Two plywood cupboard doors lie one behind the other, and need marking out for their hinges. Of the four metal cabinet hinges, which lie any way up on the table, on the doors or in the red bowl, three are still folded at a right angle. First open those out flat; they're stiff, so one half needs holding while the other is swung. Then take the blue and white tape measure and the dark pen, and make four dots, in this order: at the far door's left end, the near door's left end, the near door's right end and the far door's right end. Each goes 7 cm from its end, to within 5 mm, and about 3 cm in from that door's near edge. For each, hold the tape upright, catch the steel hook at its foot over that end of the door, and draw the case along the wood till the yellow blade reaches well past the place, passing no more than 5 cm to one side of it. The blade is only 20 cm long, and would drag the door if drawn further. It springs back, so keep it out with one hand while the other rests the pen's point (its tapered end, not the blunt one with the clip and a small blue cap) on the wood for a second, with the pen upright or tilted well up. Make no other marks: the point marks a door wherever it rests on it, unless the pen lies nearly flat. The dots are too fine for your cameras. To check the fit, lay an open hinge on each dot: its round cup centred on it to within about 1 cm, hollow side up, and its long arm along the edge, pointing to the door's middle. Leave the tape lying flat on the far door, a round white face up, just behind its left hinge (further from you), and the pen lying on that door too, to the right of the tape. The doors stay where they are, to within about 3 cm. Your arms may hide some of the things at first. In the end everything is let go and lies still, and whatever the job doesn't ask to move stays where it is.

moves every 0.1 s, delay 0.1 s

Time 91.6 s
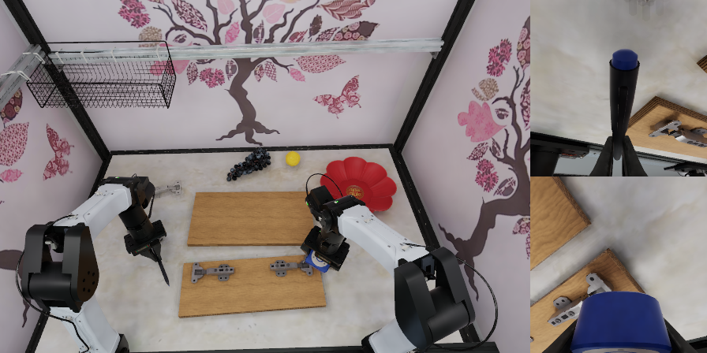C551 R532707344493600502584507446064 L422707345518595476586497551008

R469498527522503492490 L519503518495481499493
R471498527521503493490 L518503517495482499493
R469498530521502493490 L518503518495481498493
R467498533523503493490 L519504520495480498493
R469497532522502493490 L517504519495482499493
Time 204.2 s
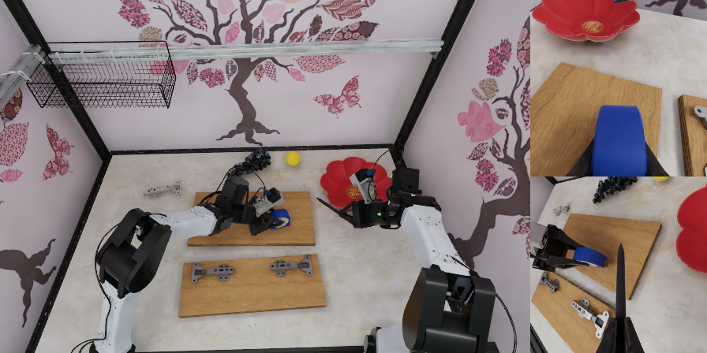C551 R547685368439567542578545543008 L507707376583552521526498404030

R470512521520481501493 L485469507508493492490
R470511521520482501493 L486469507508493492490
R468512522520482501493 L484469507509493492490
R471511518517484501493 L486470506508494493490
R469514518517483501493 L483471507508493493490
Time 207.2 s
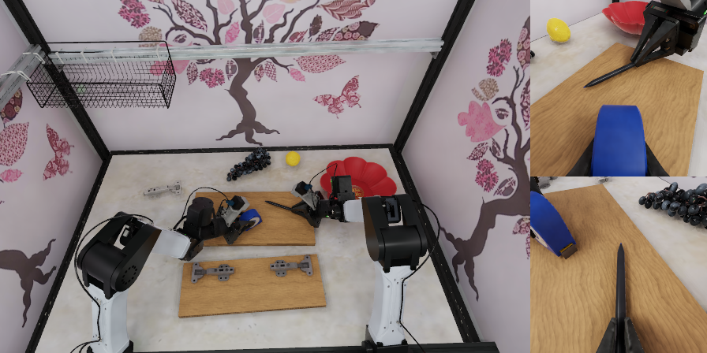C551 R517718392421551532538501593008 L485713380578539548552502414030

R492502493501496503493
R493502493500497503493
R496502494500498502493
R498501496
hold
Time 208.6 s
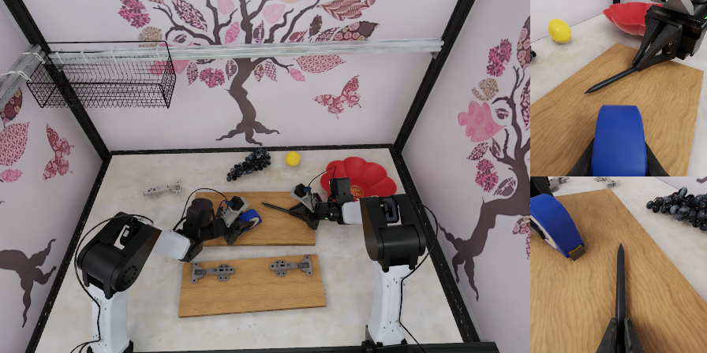C551 R515718390418549530535501594008 L485713379578539549552502415030

R500501500500500500531 L500500500500500500529
R500501500500500500523 L500500500500500500525
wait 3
R501500500 L499499499
R502499499 L499499498
R506495498 L495495496
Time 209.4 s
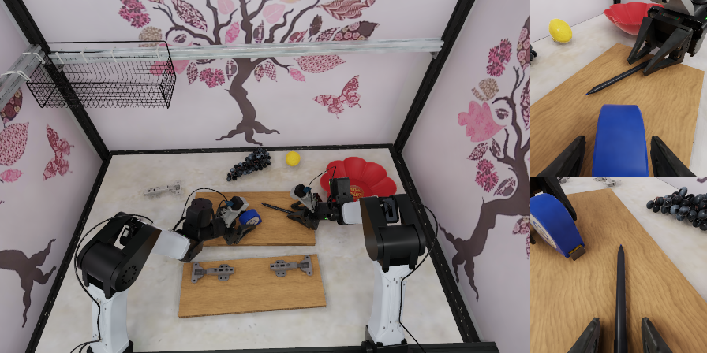C551 R515718390418549530535501594037 L484713380578539549552502415057

R509490497 L492489495
R515477495 L487476492
R520465493 L484464490
R522454491500500500507 L486461488501504503535
R520448490502499500507 L489464487501506506535
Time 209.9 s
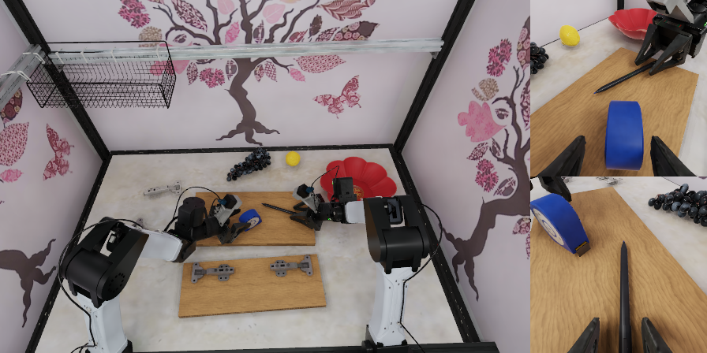C551 R517718389418550528534503594037 L480708378577538551554502416057

R512456487502497499500 L494480487500509512519
R508465486501496499500 L499492489500511516500
R504476484501495499500 L502500493501514520500
R503481483501494498500 L504504493502515523500
R503483483502494498500 L504505491503516524500
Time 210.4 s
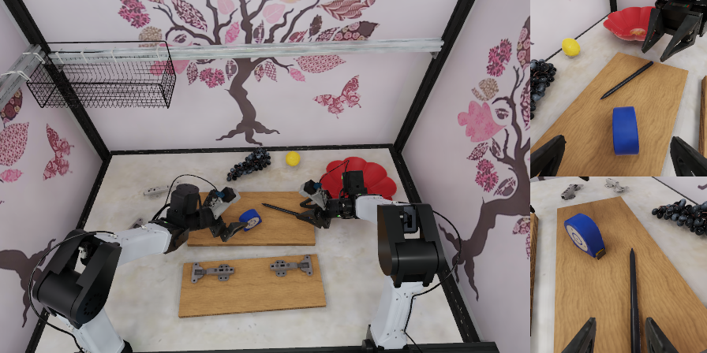C551 R521707383418552525531504595044 L477697377576546547546514412092

R503484482503494498500 L505507490504516524500
R502484481503495499500 L504510490504516526500
R501486479503494499500 L505512489504516527500
R501488477502494498500 L504514490503516528500
R501488478502494498500 L503518490502515528500
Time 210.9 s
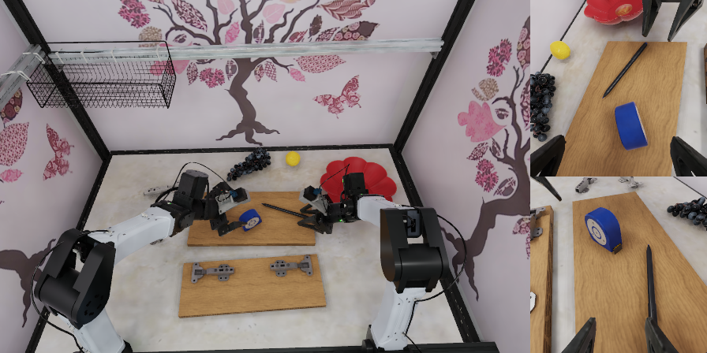C551 R522707377418554520525502597044 L479695377568561540525532409092

R502488478501495498500 L501520490502515528500
R501488478501495498500 L500518489502515528500
R501490478501494498500 L500516490502515528500
R500491477501494498500 L500514491503515528500
R499491477501494498500 L500514491502515528500
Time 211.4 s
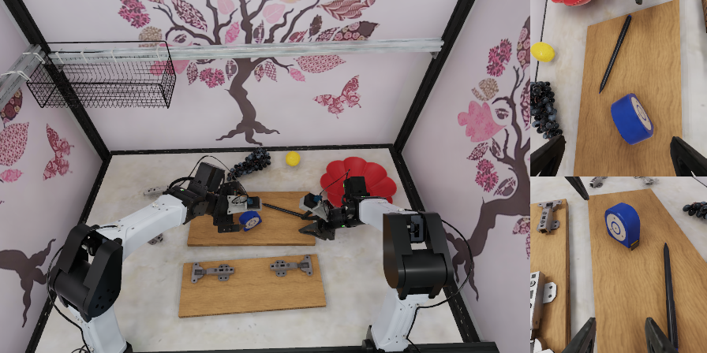C551 R522706371418556516520501598044 L481696377555575536502542409092

R499491476501494497500 L498515490502514527500
R499491477501494497500 L498515490502514528500
R499491477501494497500 L497514490502514528500
R500493476501494496500 L498512491502515528500
R500494476501494496500 L497512491502514528500
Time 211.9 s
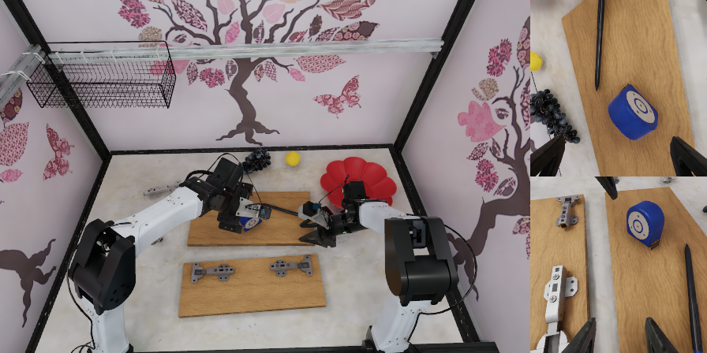C551 R521706363419557509512501599044 L483697377536586535472546416092

R501494476501494496500 L496512491503514528500
R501495476500494495500 L495512490503514529500
R502495476500494495500 L496511491503515529500
R501496475500494495500 L496509492503515530500
R502496475500495495500 L495509492503514529500
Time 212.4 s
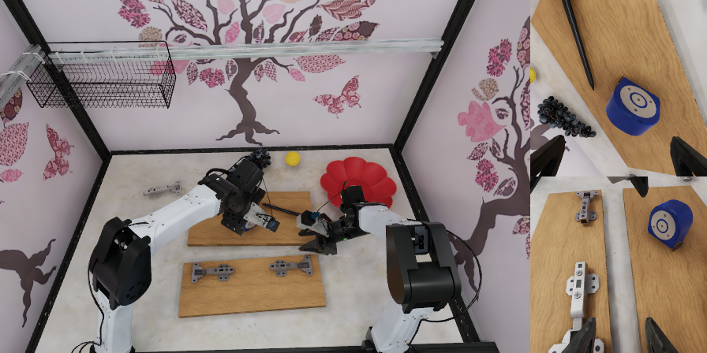C551 R521706356419559504505501600044 L485698377518591538449542425092

R502496476500495495500 L494509492502514529500
R502495478500495495500 L493509492502513527500
R502495480500495495500 L494508493501511525500
R502496482500496496500 L493507493501510522500
R503496485500497496500 L494506493500508518500
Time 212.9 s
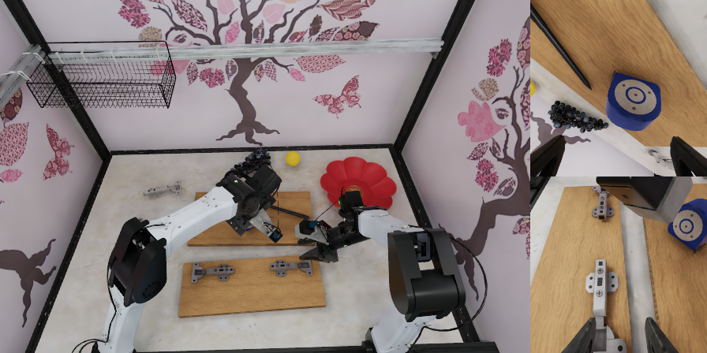C551 R520707349421562499499501600044 L486699377498590544427529438092

R503496486500497496500 L494506492500507517500
R503496486500497496500 L495506493500507517500
R503495486500497497500 L497506493499507516500
R503495486499498497500 L497507493499506515500
R503495488499498497500 L496507493498505514500
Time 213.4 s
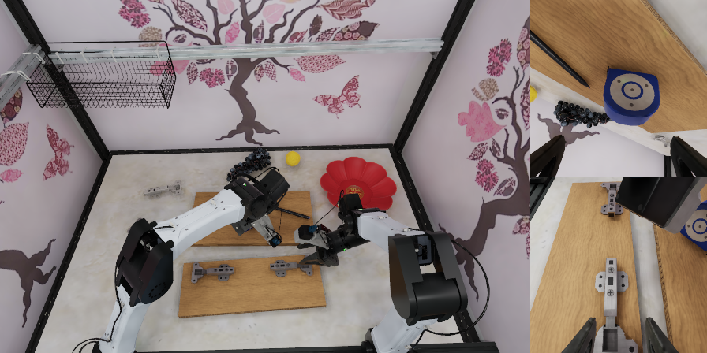C551 R520707346422563496496500600044 L486699377490587548420522444092

R503495490500499497500 L495506493498504511500
R503495491500499497500 L496506493497503509500
R503495492 L496506493497503508500
R503495494 L496506492497502507500
R503495494 L497506492496502507500
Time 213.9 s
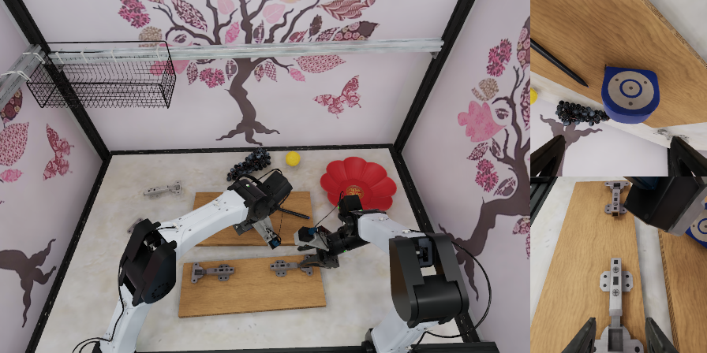C551 R520707344423563495495501600044 L486699377486586550417518447092

R502496495 L498506493497502506500
R501498496 L498505495497501504500
R501500497 L497503496498500503500
L498501499
L499499500
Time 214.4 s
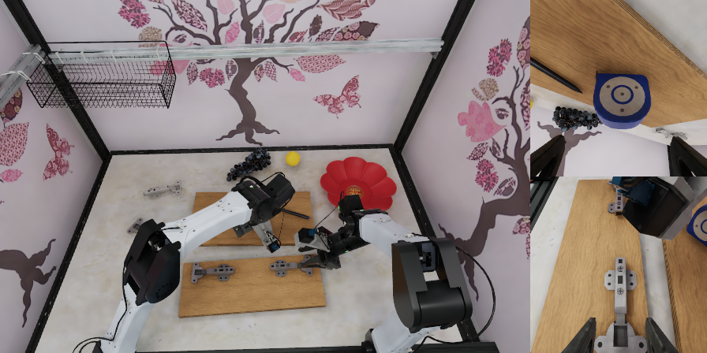C551 R521706343424565495494501600044 L485701375482586547415511448092

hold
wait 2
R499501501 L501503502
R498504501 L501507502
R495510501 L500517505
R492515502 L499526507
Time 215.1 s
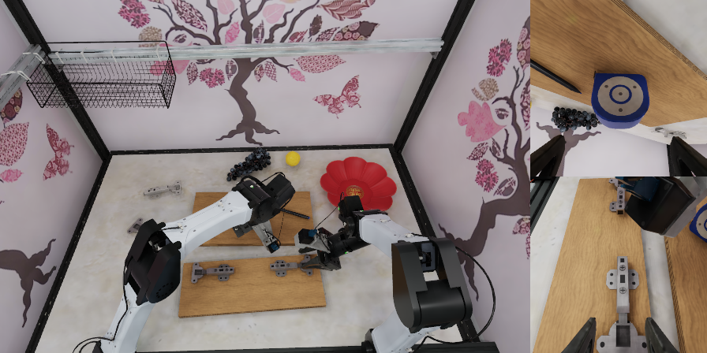C551 R521706342424565495494502600044 L485701375482586547415511448092

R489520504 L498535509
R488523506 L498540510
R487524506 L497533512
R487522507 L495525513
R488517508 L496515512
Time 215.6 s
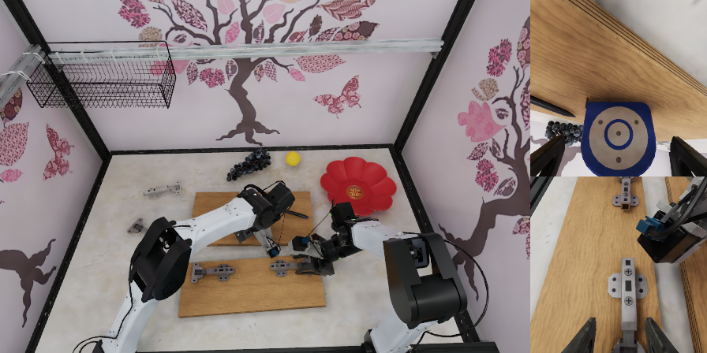C551 R517713341424565493492501600044 L485712377481586547415509448092

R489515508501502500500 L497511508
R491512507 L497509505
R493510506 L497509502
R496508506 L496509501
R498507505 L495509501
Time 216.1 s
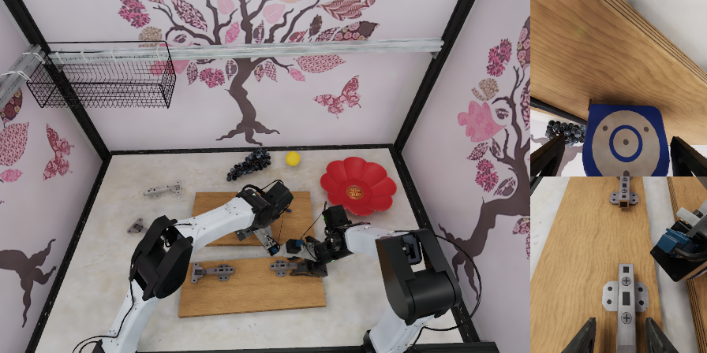C551 R513716341424565495492499600044 L486713379482586548415512448092

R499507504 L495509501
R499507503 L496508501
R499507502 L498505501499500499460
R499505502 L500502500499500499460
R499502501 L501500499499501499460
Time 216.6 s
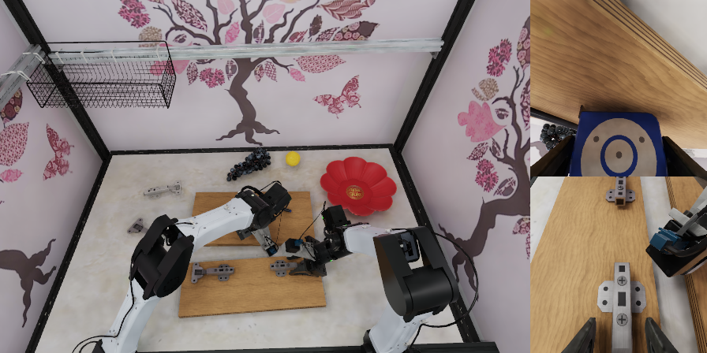C551 R513717342424565495493500600044 L484715380482586547415510448069

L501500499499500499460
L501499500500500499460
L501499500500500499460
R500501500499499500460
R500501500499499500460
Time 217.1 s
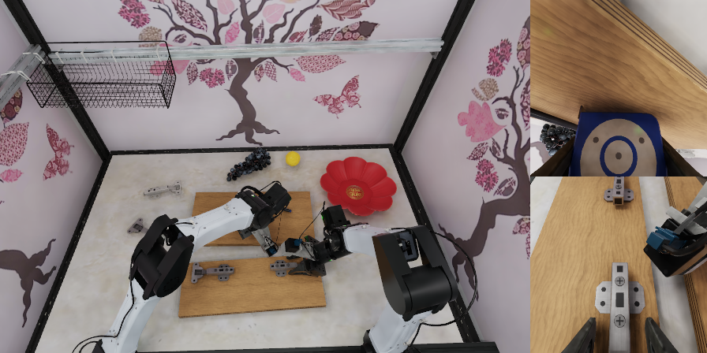C551 R513718343424565495494500600034 L484715380482586547415510448064

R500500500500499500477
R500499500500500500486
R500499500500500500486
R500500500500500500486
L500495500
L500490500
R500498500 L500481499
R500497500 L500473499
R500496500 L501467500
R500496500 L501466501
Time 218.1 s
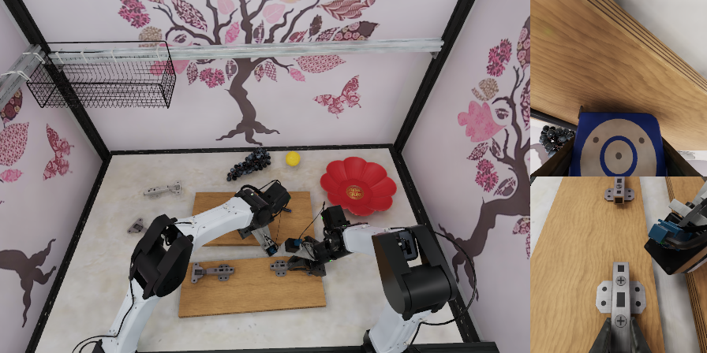C551 R513718342424565495494501600016 L484715379483587545415510448064

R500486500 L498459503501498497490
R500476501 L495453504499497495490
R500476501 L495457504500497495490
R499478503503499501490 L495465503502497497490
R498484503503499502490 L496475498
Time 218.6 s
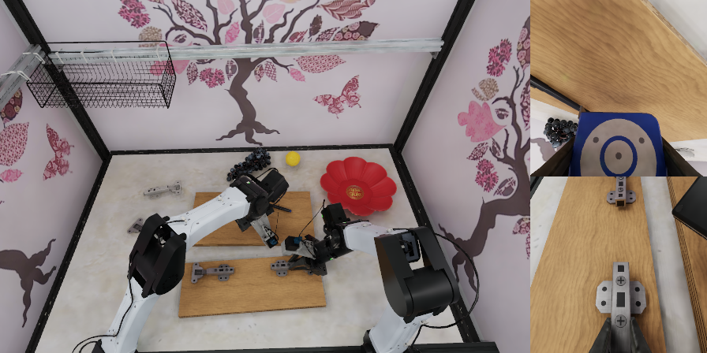C551 R513715342425566493494504600016 L484707381486590542417512446064

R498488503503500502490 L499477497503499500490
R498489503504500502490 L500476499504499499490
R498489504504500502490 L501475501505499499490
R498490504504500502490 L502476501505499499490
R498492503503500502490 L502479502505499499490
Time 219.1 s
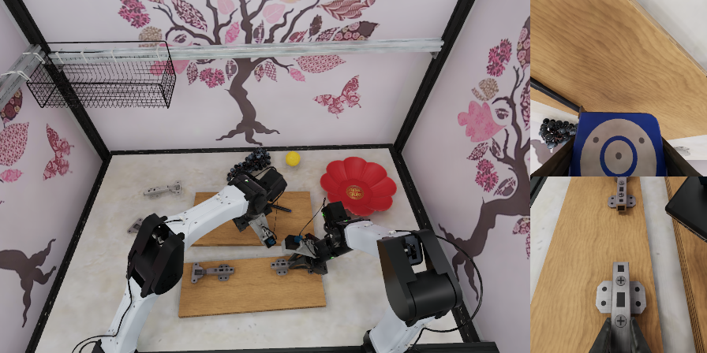C551 R513714342425566493494503600016 L483707379485591540417510446064

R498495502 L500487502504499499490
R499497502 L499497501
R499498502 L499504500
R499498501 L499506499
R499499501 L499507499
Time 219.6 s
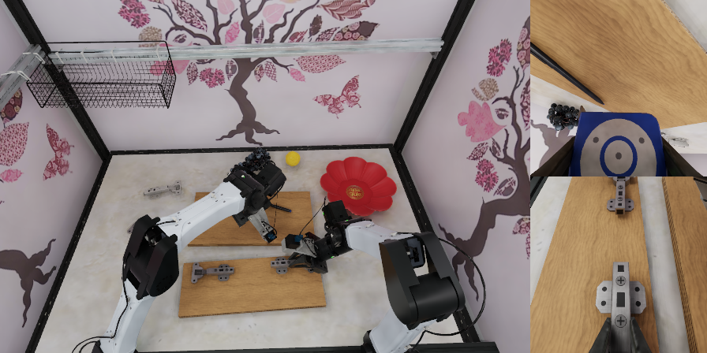C551 R513712342425566495494501600016 L483700381487589544418515445064

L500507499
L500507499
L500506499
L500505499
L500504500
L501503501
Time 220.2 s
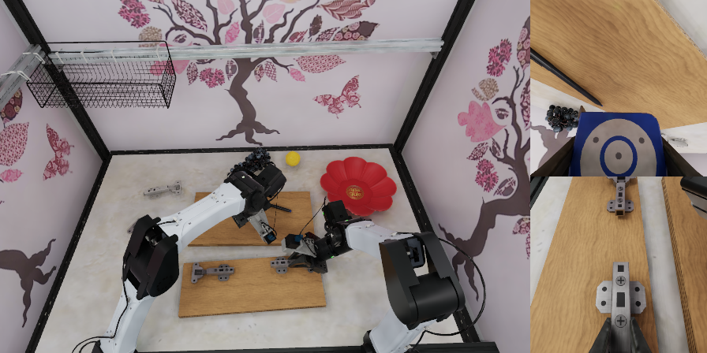C551 R513712342425565495494501600016 L483701380486589544418514445064

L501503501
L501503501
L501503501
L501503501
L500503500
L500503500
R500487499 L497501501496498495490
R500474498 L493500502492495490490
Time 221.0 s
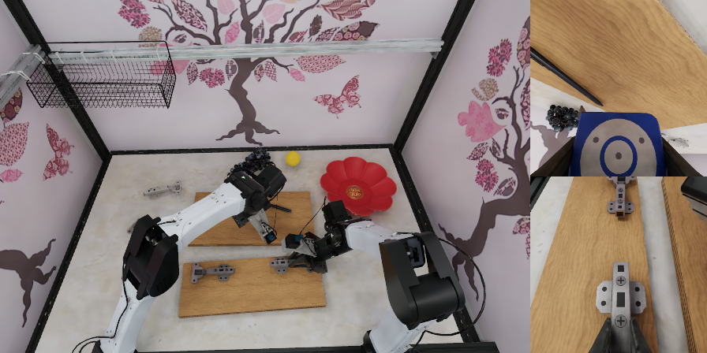C551 R513712342424565494494501600016 L483701380486589544418515445064

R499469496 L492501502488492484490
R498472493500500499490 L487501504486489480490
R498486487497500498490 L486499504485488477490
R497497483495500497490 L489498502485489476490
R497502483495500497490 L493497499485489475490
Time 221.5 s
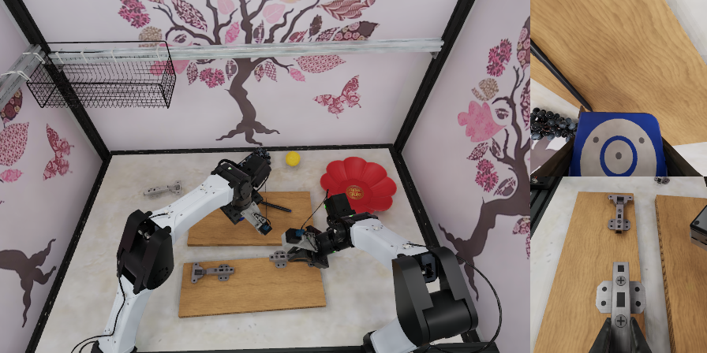C551 R512702342423564497493497600016 L478704383498595531427520434064

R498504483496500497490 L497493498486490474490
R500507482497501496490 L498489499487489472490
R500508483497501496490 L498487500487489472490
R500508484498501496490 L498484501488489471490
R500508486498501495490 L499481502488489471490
